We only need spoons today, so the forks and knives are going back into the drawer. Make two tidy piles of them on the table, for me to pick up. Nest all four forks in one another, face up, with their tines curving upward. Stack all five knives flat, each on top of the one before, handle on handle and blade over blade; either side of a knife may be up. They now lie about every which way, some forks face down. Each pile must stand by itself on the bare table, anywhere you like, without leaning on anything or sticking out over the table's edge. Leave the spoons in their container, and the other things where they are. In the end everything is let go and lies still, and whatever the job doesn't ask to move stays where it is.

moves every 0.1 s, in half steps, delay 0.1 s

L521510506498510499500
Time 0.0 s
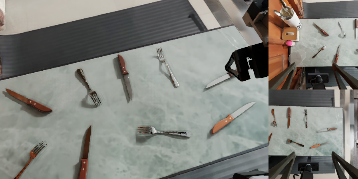C563 R567606316488590542596499529094 L401604267488588545596500527093

L541520511498520499500
L580540520494540500461
L607552524494554500461
L626554529497564501479
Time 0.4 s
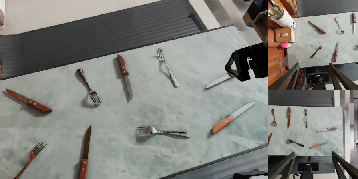C563 R567606316488590542596499529094 L409610269495590543599499514065

L631556533499568502500
L632556535499570502500
L633556538499570502500
L634560542497570501500
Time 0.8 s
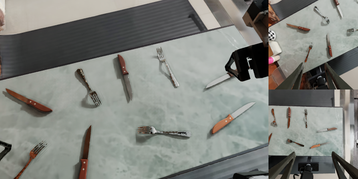C563 R567606316488590542596499529094 L432620273509592538597500476055

L635566545496570500500
L636568543495570502500
L636568541497572503500
L637566539497572503500
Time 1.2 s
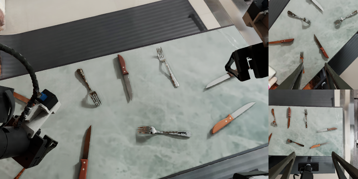C563 R567606316488590542596499529094 L453631278519594528581500442055

L637564539499574502500
L640556543502574501500
L642552543502576501500
L643552542502576501500
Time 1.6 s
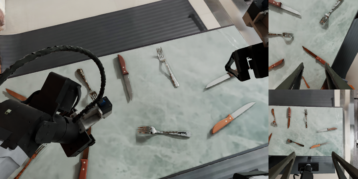C563 R567606316488590542596499529094 L475644283524596515554500416055

L641556539499576502500
L632556531499574504500
L625556526497572503500
L600552513496560505500
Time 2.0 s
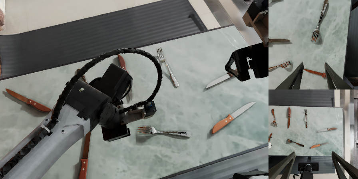C563 R567606316488590542596499529094 L498654292526596508519503402055

L580548503493550506500
L550540491492534505500
L531534491490520503500
L510522485490512503500
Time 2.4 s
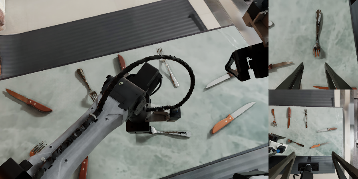C563 R567606316488590542596499529094 L512662295525597504495505400055

L502512484490506503500
L499506487491504501500
L499504487491502501500
L499506487491502501500
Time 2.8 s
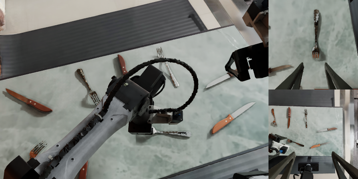C563 R567606316488590542596499529094 L512663295525597503492505400055

L499506487491502501500
L499506487491502501500
L499506487491502501500
L499506487491502501500
L501506487492502499500
L499504491494502500500
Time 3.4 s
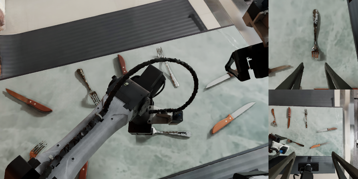C563 R567606316488590542596499529094 L512664294525597501492503400055

L500502494
hold
hold
hold
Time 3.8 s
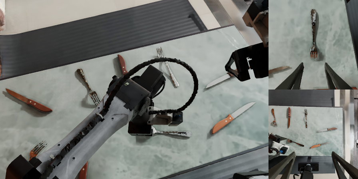C563 R567606316488590542596499529094 L512664293524597499491501400055

L506518500
L511534500
L517550500
L517560500
L516560498
L516556498
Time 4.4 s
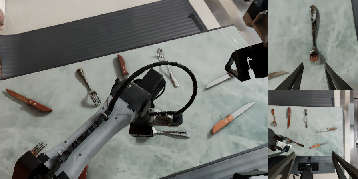C563 R567606316488590542596499529094 L513670294524597498491500400055

L513544499
L511536500
L506524500
L504518500
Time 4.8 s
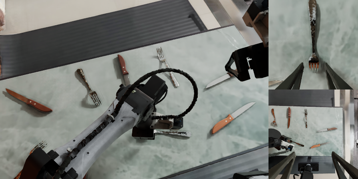C563 R567606316488590542596499529094 L515676293524597498490501401055

L503514499
L501512496
L500512496
L500510496
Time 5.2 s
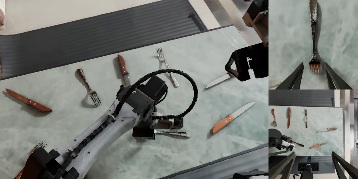C563 R567606316488590542596499529094 L515676294525597499490501401055

L500510496
L500510496
L500510496
L500510496
L500510496
L500510494
L500510496
L500510496
L499506497
L499506497
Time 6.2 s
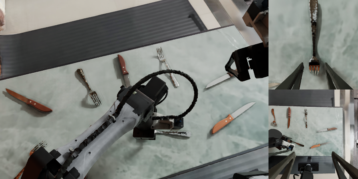C563 R567606316488590542596499529094 L516677294525597498491501400055

L497506497
L497506497
L497506497
L499504497
L499504497
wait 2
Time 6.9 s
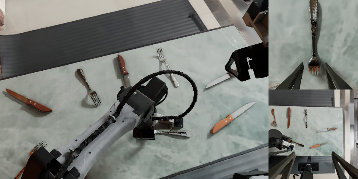C563 R567606316488590542596499529094 L516677293524597498491500400055

hold
hold
hold
hold
hold
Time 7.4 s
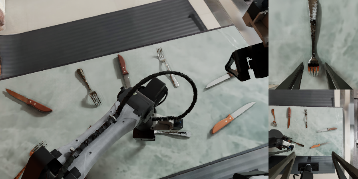C563 R567606316488590542596499529094 L515678293524597498491500400055

hold
L499498502500500500460
L499498502500500500460
L499498502502500501464
L499496502502500501476
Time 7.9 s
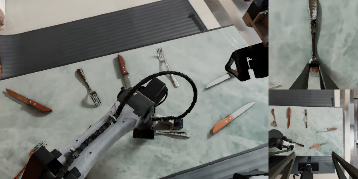C563 R567606316488590542596499529094 L516678293524597498491500400025

L499498502502500501476
L499498502500500500476
R480502507499502515500 L495474502
R460504515496504526500 L492450505
R423508528495508554460 L480402512512506496490
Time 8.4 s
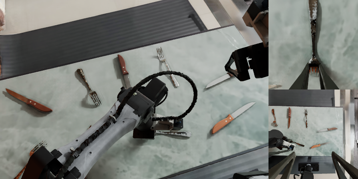C563 R567606316487590542596501528094 L515678293524597498491500400025

R392514542492512576460 L473358520524512494490
R367514541486512593467 L453342527551526485490
R353506538485510601488 L440332539578536474490
R353496525477506605494 L433346547595544464490
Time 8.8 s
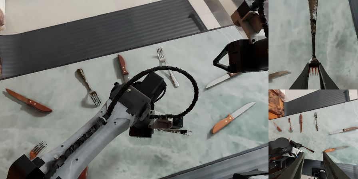C563 R554610320462584538592533520046 L511666292527596504485508401025

R358488514473502605500 L447358565605548455490
R367478494467494603500 L464366583609550443490
R376476478462486599500 L473368582606554436490
R389470453457478595500 L478356575603556426490
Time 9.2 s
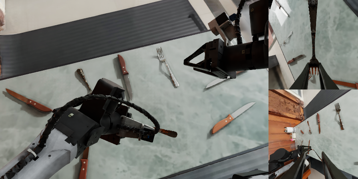C563 R536616321428564526568573506043 L497653295547583531473547416025

R401466439452470591500 L483340566604558418490
R417460426452464582500 L484330554600560412490
R429458417454460576500 L483326539596560410490
R438456432467466558500 L491332524585556417490
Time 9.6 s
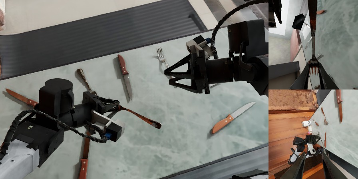C563 R522619313407535505534593485043 L489643305578545543485581443025

R447458448481472544500 L496358511570550428490
R455452472497480529500 L516388502551542445490
R459458484506488519500 L528404500541532456490
R474466490508492514500 L534418500532522472490
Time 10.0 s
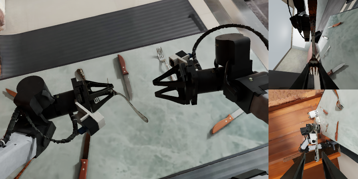C563 R514618306402517491518595474043 L488631310594505533506594467025

R486474492507494509500 L538424506527512480490
R495480496506498507500 L528434504521506489490
R498484495507496505500 L513450505515500493490
R498486493507496505500 L501468509510498495490
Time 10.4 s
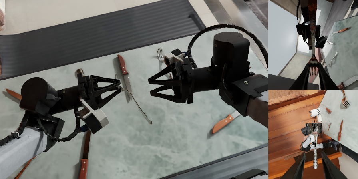C563 R512616306401514490516595474043 L494624310597494525512596474025

R498488493507496505500 L496474511508496495490
R498488493507496505500 L496474511508496495490
R498488493507496505500 L496476511508496497490
R498488493507496505500 L496478511508496497490
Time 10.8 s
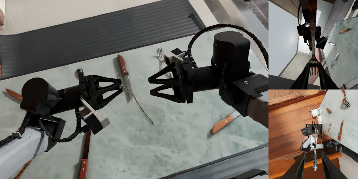C563 R512615306401513490515595474043 L495624309597493525513596475025

R499490491505496504500 L496478511508496497490
R499490491506496502500 L496478511508496497490
R499490491506496502500 L496480511508496497490
R499490491506496502500 L496480511507496498490
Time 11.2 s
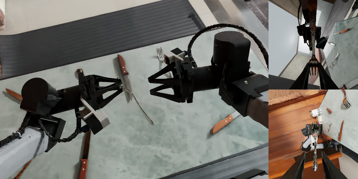C563 R512615306401513490515595474043 L495623309597493525513596475025

R499490491507496503500 L496480511507496498490
R498488493507496503500 L496480511507496498490
R498488493507496503500 L496480511507496498490
R498488493507496503500 L496480511507496498490
R498488493507496503500 L496480511507496498490
R498488493509496504500 L496482511507496498490
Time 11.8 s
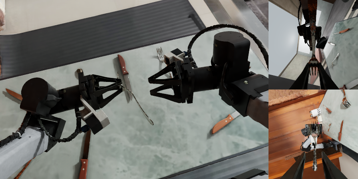C563 R512615306401513490516595474043 L495623309597493525513596476025

R498488493507496503500 L495486509505496498490
R498488493507496505500 L496492505
R498490493505496504500 L496494505
R498490493505496504500 L496494505
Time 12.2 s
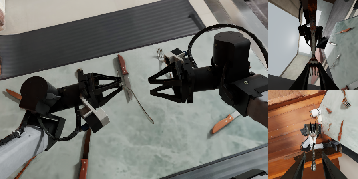C563 R512615306401513490515596475043 L495622310597492524514596477025

R498492493505498504500 L496494505
R498492493 L496494505
R498492493 L496494505
R498494493 L496494505
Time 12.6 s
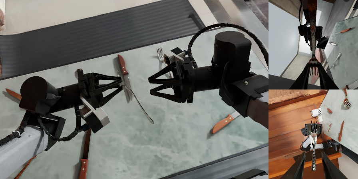C563 R512615306401513490515596476043 L495622310597492524514596477025

R498496495 L496496505
R498496493 L496496505
R498498493 L497498503
R498498493
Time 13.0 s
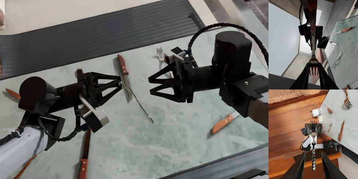C563 R512614306401512490514596477043 L494621310596491525514597479025

R498498495
R498498495
R498498495
R500498496
R500498496
R500498496
R480500490499498502500
R461502485497498501500
R446504486
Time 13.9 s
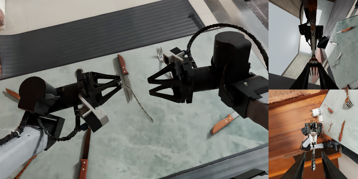C563 R510614305401512489514596477043 L494621310596491526515597478025

R444504496
R454504508500508500500
R462510515498510499500
R476512519498510499500
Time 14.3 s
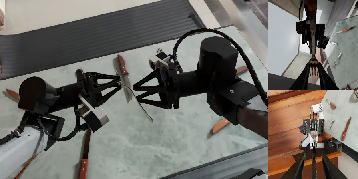C563 R502614301402512485515596477043 L494621310596491526515597478025

R487510517498510499500
R494510515498508499500
R495508513498506499500
R496508511
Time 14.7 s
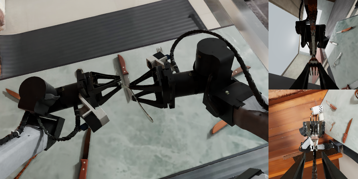C563 R500614302401512488514596476043 L494621310596491526515597478025

R496508509
R496510509
R496510509
R496510509
R496510509
R496510509
R497510507
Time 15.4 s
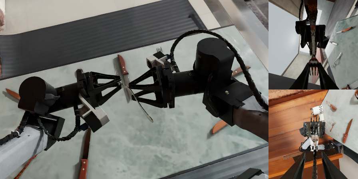C563 R500614302401511488514596476043 L494621310596491526515597478025

R498506506
hold
hold
hold
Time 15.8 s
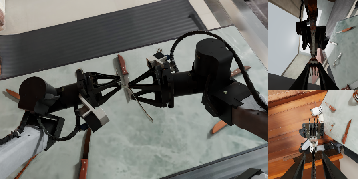C563 R500615303401512489514596476043 L494621310596491526515597478025

R498500499500500500460
R498500499500500500460
R500500500500500500480
R500500500500500500495
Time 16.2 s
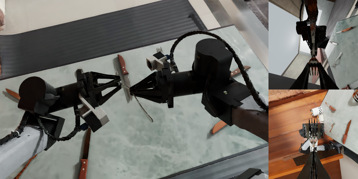C563 R500615303401512489514596475007 L494621311596491526515596478025

R500500500500500500495
R500500500500500500495
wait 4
L500500500500500500528
L500500500500500500528
L500500500500500500524
hold
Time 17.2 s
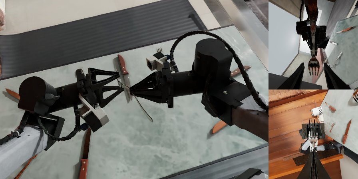C563 R500615303401512490514596475007 L494621311596491526515597478051

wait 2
R523498502 L479504494
R545496504 L457506488
R560504512504498491495 L438522489492472514500
R565508516508496484495 L430536486485448528500
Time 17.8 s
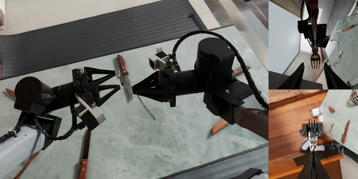C563 R503616305401513491515595474007 L490622312595492529515596478051

R549516523513490471495 L449536493477422538500
R540528530519486462495 L462538511472406545500
R535568550520484441495 L468568526455394545500
R541600561525486424495 L465598530441388544500
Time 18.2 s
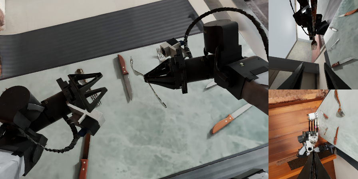C563 R509617314404526492527595483007 L484621311580507560511596474051

R545614573534488412495 L449610532433380536500
R552618576542488407495 L437592530431376529500
R557614582549488405495 L432568527436374516500
R556610590555490406495 L429572522433374507500
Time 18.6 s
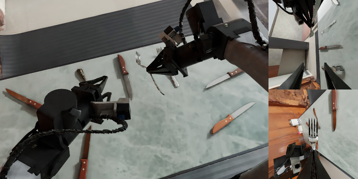C563 R513632329422562498562578500007 L484632315537540584515587452051

R553604597561490408495 L428590509430374497500
R553600608564492411495 L430596497429374490500
R552590621570494418495 L433592485435376479500
R551580629573494425495 L439586475438378472500
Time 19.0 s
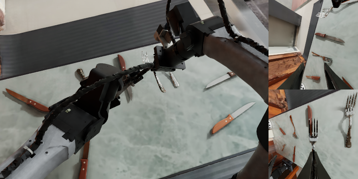C563 R518650341456588514589541521007 L481639323493565576549568446051

R551570614566496440495 L443582465445380464500
R550568594553498452495 L443578463449380459500
R543554568536498469495 L447578460457380451500
R533538549524498481495 L456576458461382445500
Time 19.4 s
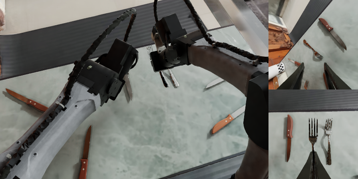C563 R524663355480590538595508531007 L477647328474583549586543473051

R522516532514498490495 L467574457470388444500
R516504521510500495495 L478568462479394443500
R514500514506500496495 L485564471487408450500
R514504508 L491560484496418455500
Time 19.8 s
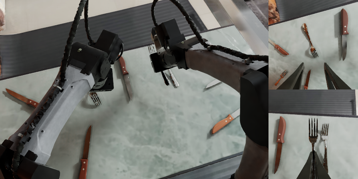C563 R525666359483588545595501533007 L471656328479594528596516521051

R514504503 L491554490497444469500
R514506503 L491538501502464479500
R515506501 L499506504505482487500
R515506501 L503488503505492491500
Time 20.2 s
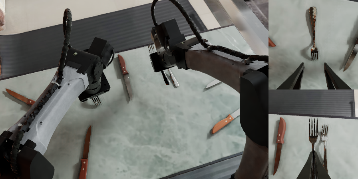C563 R525666359483587546594501533007 L467666328484597519588505548052

R515506501 L506482496502496494500
R515506501 L504482491
R515506501 L502482490
R515506501 L502482490
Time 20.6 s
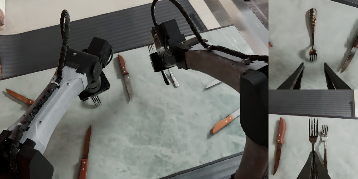C563 R525666359483587546594501533007 L468667329486597521586502551052

R515506501 L502482490
R513506501 L502482490
R509506499 L502482490
R505506498 L502482490
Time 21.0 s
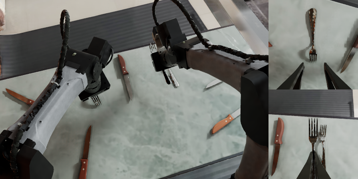C563 R526666360484587547595500532007 L468667329486597521586501551052

R501506496 L502482490
R501506496 L502482490
R501504496 L502482490
R501502496 L501482492
